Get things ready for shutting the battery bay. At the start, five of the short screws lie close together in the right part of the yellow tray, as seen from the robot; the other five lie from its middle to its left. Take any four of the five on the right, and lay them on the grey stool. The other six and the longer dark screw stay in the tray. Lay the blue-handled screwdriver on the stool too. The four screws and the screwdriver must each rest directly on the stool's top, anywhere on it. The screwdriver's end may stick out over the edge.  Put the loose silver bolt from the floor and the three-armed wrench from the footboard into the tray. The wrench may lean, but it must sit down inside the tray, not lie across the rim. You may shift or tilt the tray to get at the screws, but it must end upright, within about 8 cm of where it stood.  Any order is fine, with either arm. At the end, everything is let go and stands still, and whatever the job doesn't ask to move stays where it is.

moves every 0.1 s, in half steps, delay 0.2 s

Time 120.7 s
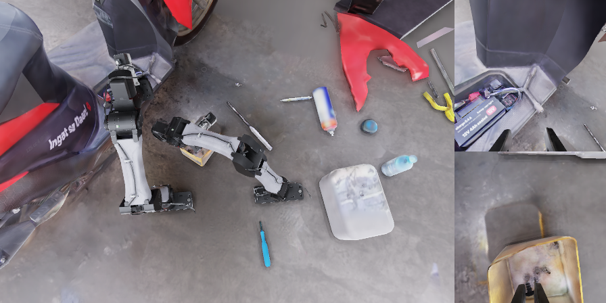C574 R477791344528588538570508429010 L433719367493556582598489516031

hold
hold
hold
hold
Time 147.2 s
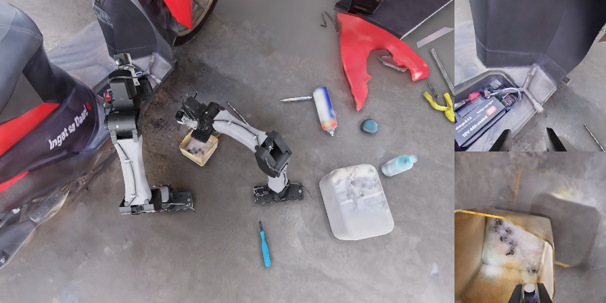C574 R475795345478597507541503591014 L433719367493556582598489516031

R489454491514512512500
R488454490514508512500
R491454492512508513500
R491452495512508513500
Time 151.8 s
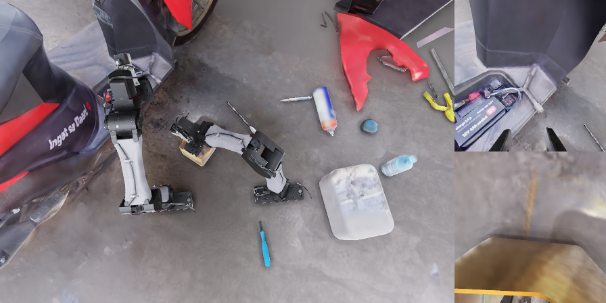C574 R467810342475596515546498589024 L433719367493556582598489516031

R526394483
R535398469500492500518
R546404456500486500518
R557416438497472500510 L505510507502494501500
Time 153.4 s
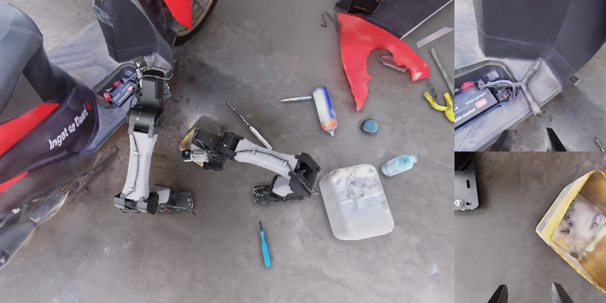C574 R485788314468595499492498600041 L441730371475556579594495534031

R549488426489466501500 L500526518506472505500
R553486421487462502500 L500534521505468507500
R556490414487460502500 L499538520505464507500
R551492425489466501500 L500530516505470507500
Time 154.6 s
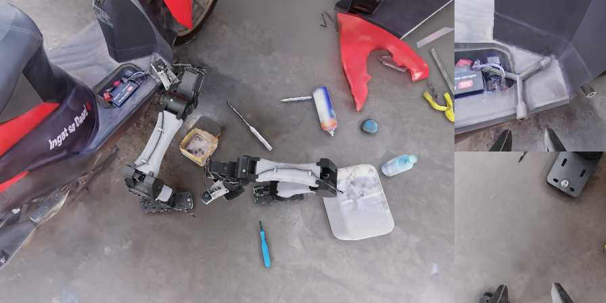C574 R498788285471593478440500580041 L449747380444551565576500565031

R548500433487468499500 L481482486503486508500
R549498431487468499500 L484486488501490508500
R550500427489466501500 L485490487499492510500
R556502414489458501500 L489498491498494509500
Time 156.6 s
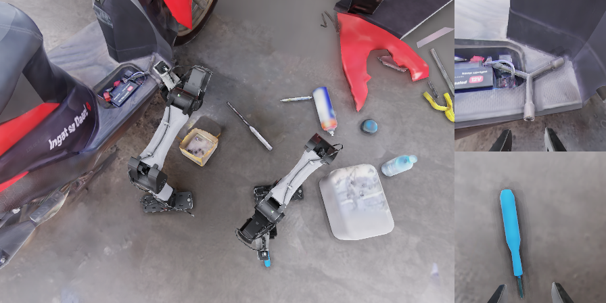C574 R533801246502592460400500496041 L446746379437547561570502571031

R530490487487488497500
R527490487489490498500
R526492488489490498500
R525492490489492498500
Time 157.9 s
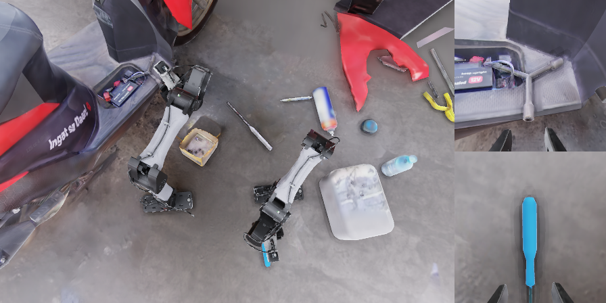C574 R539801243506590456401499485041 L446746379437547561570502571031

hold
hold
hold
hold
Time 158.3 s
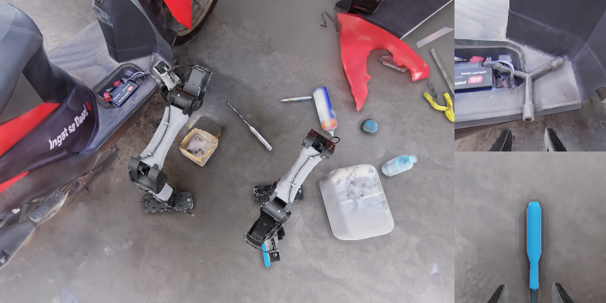C574 R540801243508589455401500484041 L446746379437547561570502571031

hold
R498520490 L489508509
R497542479 L477516520
R496558468502502501500 L468522528500502500500
R494560458 L461520533
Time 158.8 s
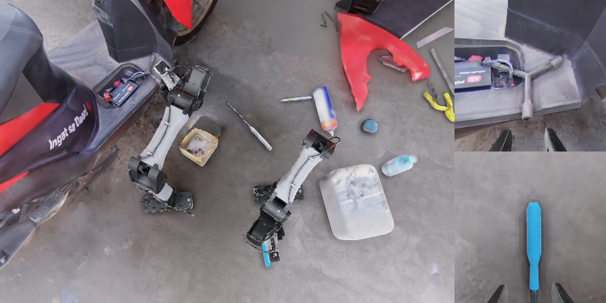C574 R540803243508589454401501485041 L446749380437548562571503570031

R489540464498502506500 L472506526505502497500
R483532464498504509500 L483496520508504497500
R483526464495504512500 L490492515508504497500
R488534468498502509500 L486496509508502497500
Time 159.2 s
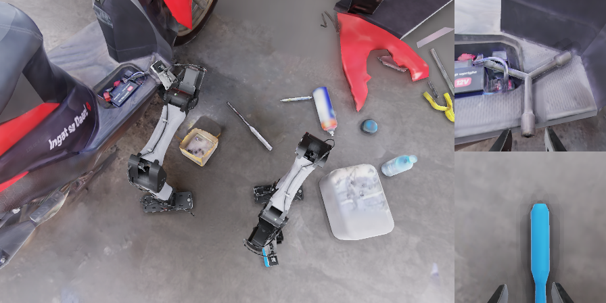C574 R541812239510589455401504485041 L442754384437549561572505570031

R489528480501502508500 L485488505508500497500
R486522480501502508500 L486486504508498497500
R489518480501502508500 L487484502508498497500
R492522485501502508500 L486486501508498497500
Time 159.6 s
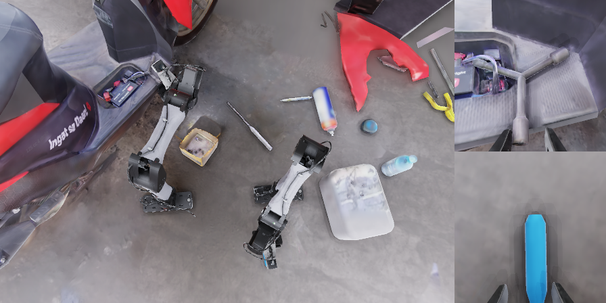C574 R540816236509589454401503486041 L442757385438549561573505569031

R493522486502500507500 L484490500507498498500
R492522488502500507500 L484492500507498498500
R493522486502500507500 L483494501507498498500
R494520489502500507500 L483496501505496497500
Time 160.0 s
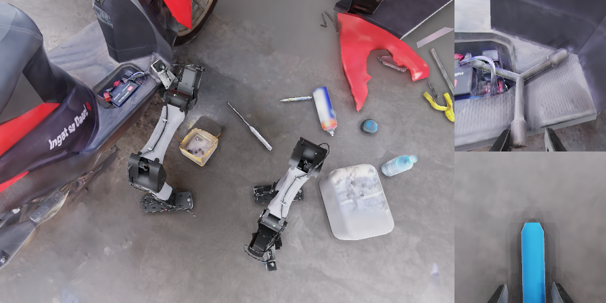C574 R540819234509588454401503486041 L442757385439549562573504568031

R494514492502500507500 L483496501505496497500
R492510493502500507500 L483496501504496498500
R493508496502500507500 L483496501504496498500
R496508499505500507500 L483496501504496498500
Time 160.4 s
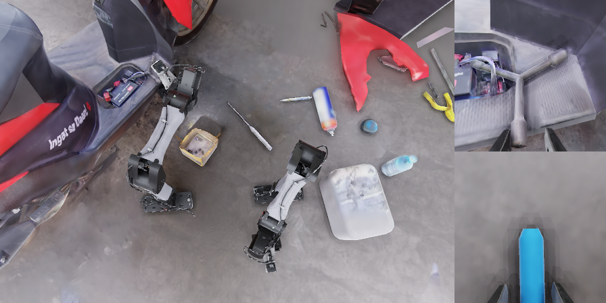C574 R540820232509588453401503486041 L442757385439548563573504568031

R496508502505500507500 L483496501504496498500
R496508502505500507500 L483496501504496498500
R494508500505500504500 L483496501503496497500
R496506502 L483496501503496497500
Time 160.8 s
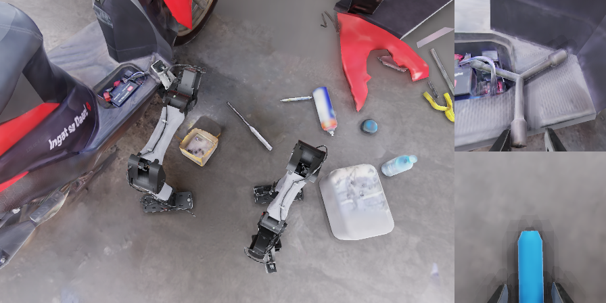C574 R540821232508588454401501486041 L442757385439548563573504568031

L483496501504496498500
L483496501504496498500
R500496497 L483496501503496497500
R500496497 L483496501503496497500
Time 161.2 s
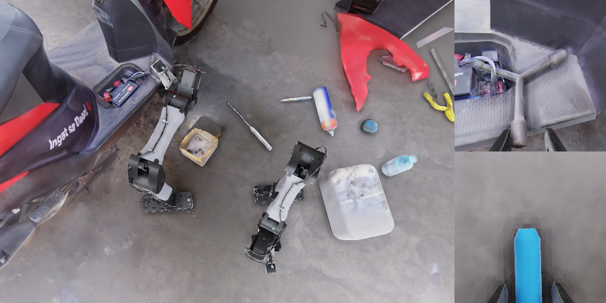C574 R540822233507589455401501487041 L442757385439548563573504568031

R500496497 L483496501503496497500
R500496497 L483496501504496498500
R500496497 L483496501504496498500
R500496497 L483496501503496497500
R500496497 L483496501503496497500
R500496497 L483496501503496497500
R500496497 L483496501504496498500
R500496497 L483496501503496497500
R500496497 L483496501503496497500
R500496497 L483496501504496498500
R500496497 L483496501503496497500
R500496497 L483496501503496497500
L483496501503496497500
L483496501503496497500
L483496501504496498500
L483496501503496497500
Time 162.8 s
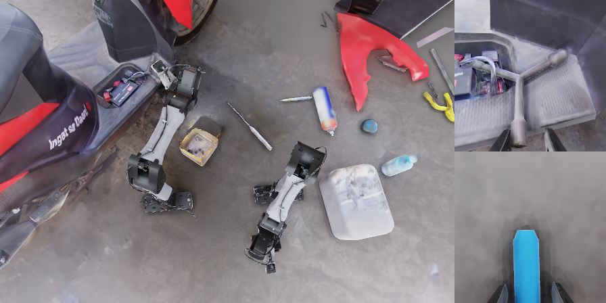C574 R539821232506589455401500487041 L442757385439548563573504568031

R502500501500500500460 L483496501503496497468
R502500501500500500460 L483496501503496497468
R502500501500500500479 L486496501504496498486
R502500501500500500479 L489496501504496498486
R502500501500500500479 L489496501504496498486
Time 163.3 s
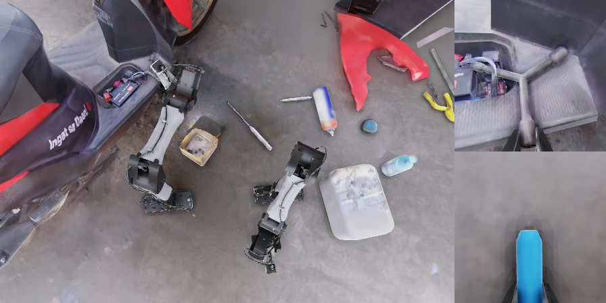C574 R539821232507589455401500486022 L441757386439548563573503568014

L489496501
L489496501
L489496501
L489496501
L489496501
L489496501
L489496501
L489496501
L489496501
L489496501
L489496501
L489496501
L489496501
L489496501
L489496501
L489496501
L490494499504496498514
L491492498504496498513
L491490498504496498511
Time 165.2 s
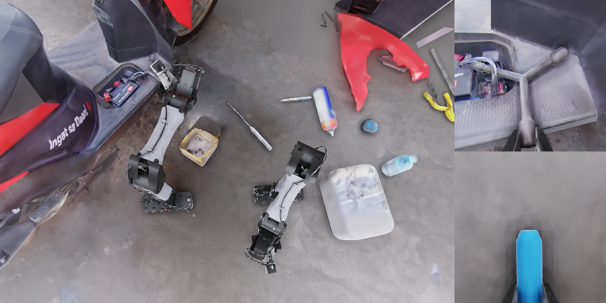C574 R540821232506589455401500486022 L441757386439548563573503568015

L484490491
L481488494500490503500
L480488499500486503500
L480490501500484503500
L482492503500482503500
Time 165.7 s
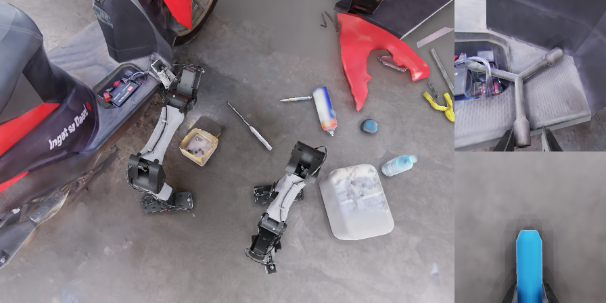C574 R540821232506589455401500486022 L442757386441549564574501568026

L480492501502484504500
L480492501502486504500
L480492501502486504500
L482492500502488504500
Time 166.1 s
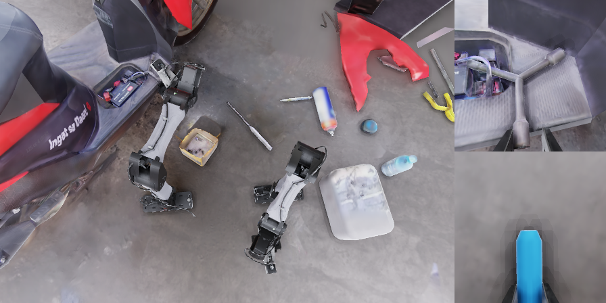C574 R540821232506589455401500486022 L442757387439550562572501570026

L482492500503488505500
L482492500503488505500
L482492500503488505500
L482492500502490507500
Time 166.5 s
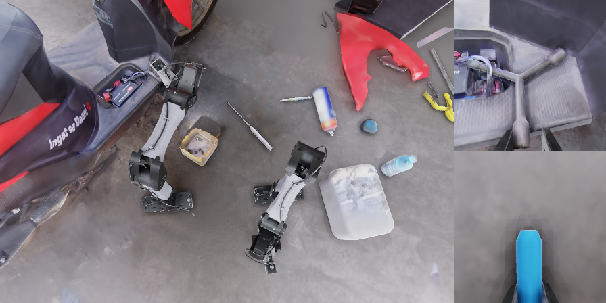C574 R540821232507589455401500486022 L442757387439550561571501570026

L482492500502490507500
L482492500502490507500
L489488498502490507500
L495482493502492507500
L495474493502492507500
L494468492500492506500
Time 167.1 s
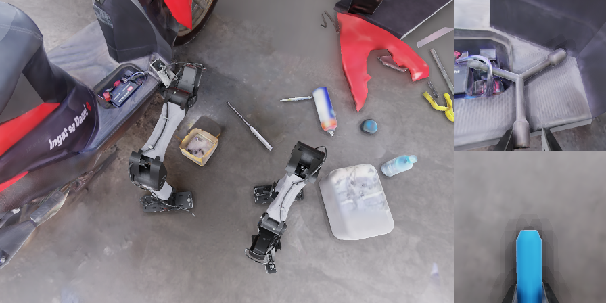C574 R540821232507589455401500486022 L442757387439550561571501571026

L488468495502492504500
L484472497502494504500
L481482497502494504500
L482488500502494504500
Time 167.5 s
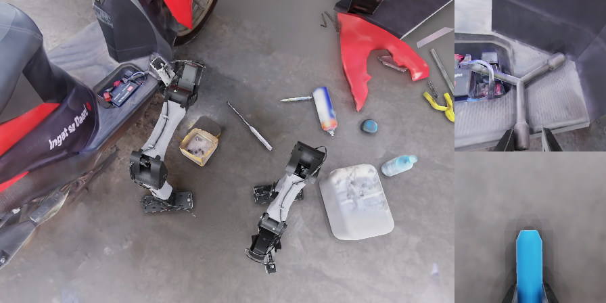C574 R540821232507589455401500486022 L442755387438550561570501571026

L487492499502496504500
L493496499
L496496499
L496494499
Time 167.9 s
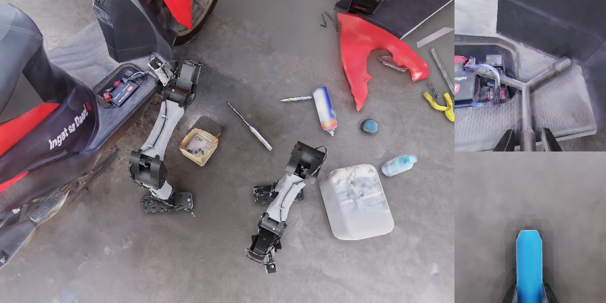C574 R540821232507589455401500486022 L440755387437550560569501572026

L496490499
L496490499
L496490499
L496490499
L497492500
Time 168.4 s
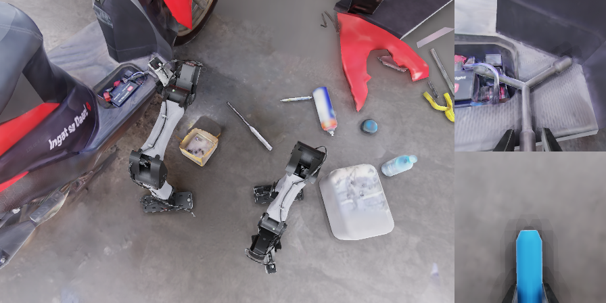C574 R540821232507589455401500486022 L440755387436549559569501572026

L497494500
L500494500
L500496500
L502496501
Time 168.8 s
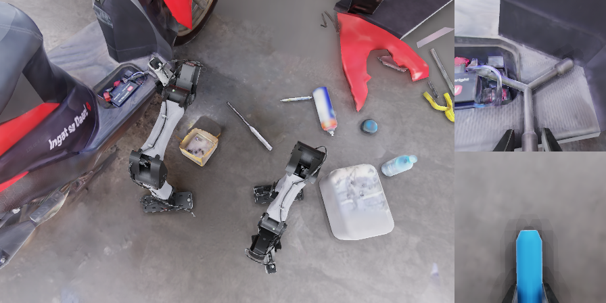C574 R540821232507589455401500486022 L439755387435548559568502573026

hold
hold
hold
hold
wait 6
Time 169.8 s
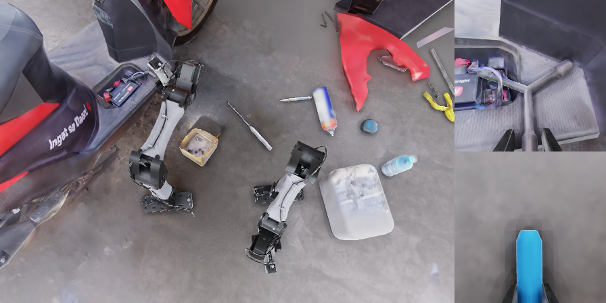C574 R540821232507589455401500486022 L439754387435548559568502573026

hold
L500504500
L502506501
L502508501
L502510501
L502512501
L502514501
L500514500499500502473
L500514500497500500473
L498516499497500500490
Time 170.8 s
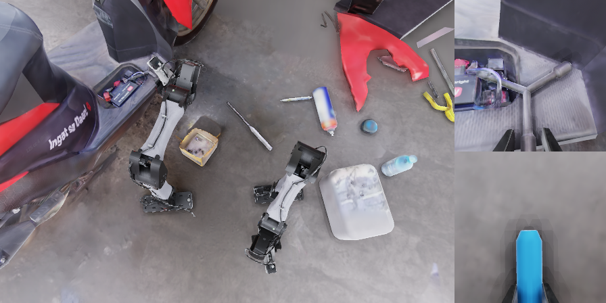C574 R540821232507589455401500486022 L439754388435547560568501573010

L501520498
L501520498
L501520498
L501518498
L503518497
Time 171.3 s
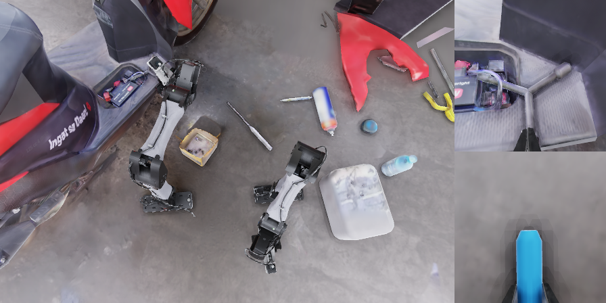C574 R540821232507589455401500486022 L439753388435546560568500574000

L503518497493502499500
L504516495493502499500
L504518495493502499500
L504516495493502499500
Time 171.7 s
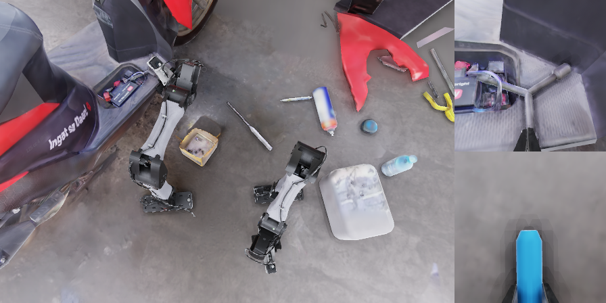C574 R540821232507589455401500486022 L439754388434545560567500574000

L504516495493502499500
L504516495493502499500
L504508498493500499527
L504500498493496499527
L504500498493496499518
L503484500
L500482497
L498484499
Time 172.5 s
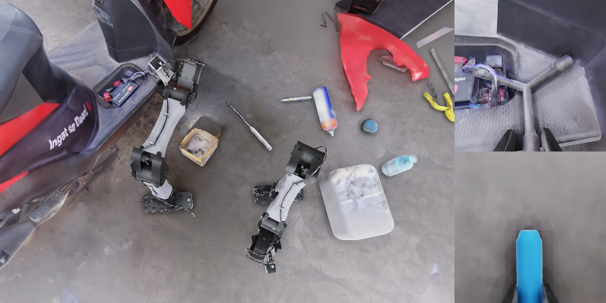C574 R540821232507589455401500486022 L439756388434548558567503574026

L497488500
L497492500
L500494500
L500498500
L500500500
L500502500
L501504498
L501506498
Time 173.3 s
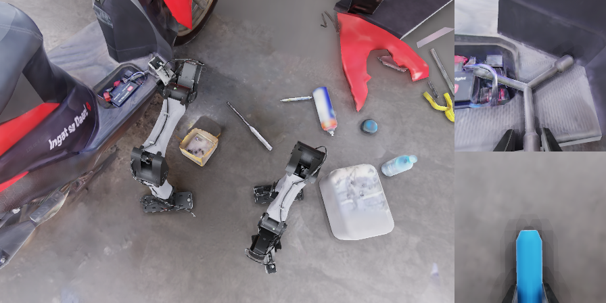C574 R540821232507589455401500486022 L439756388434548558567503574026

L500506497
L500506497
L501506496
L501506496
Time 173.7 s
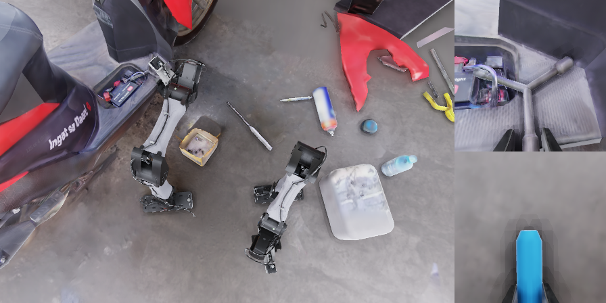C574 R540821232507589455401500486022 L439756388433547558566502575026

L501506496
L501506496
L501506496
L501506496
L504506498500500497474
L504506501500500497474
L504504501500500497486
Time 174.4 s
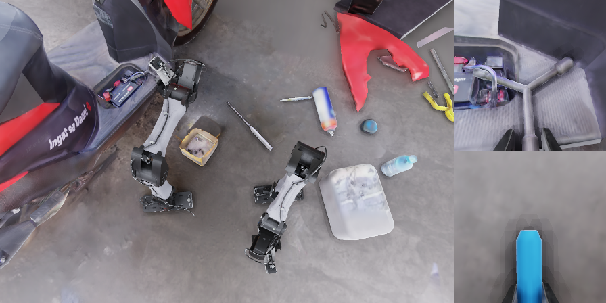C574 R540821232507589455401500486022 L439756388433547558566502575014

L504504501500500497486
L504504501500500497486
L504504501
L504504501
L504504501
L504504501
L504504501
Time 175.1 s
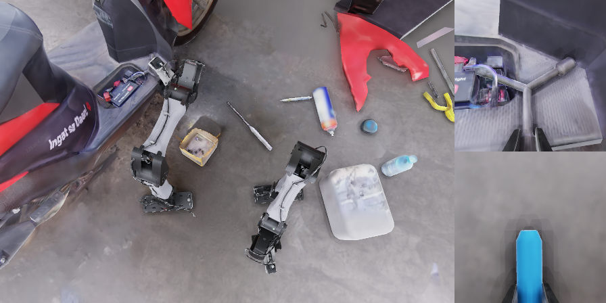C574 R540821232507589455401500486022 L439756388433547558566502575014

L503504500
L502504501
R499474502500504500490 L502504501
R497450500500508500490 L502504501
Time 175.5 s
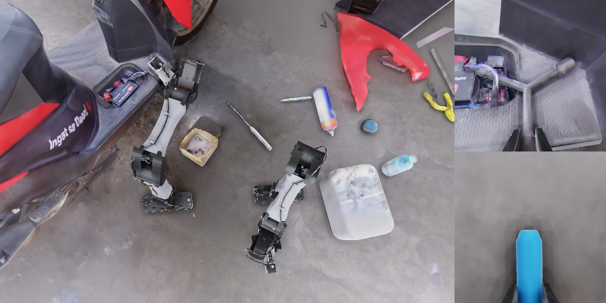C574 R540821232507589455401500486022 L439756388433547558566501575014

R483424507500516500490 L503504500
R468408507499522502490 L503504500
R471430509500520500490 L503504500
R456450526503526497490 L502504501
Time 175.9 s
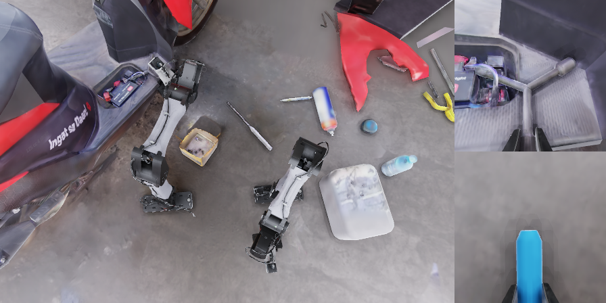C574 R539813233504588453401499490022 L439756388433547558566501576014

R445464539507532495490 L502504501
R443462535503532497490 L502504501
R438454531498530499490 L503504500
R436452534497530500490 L503504500
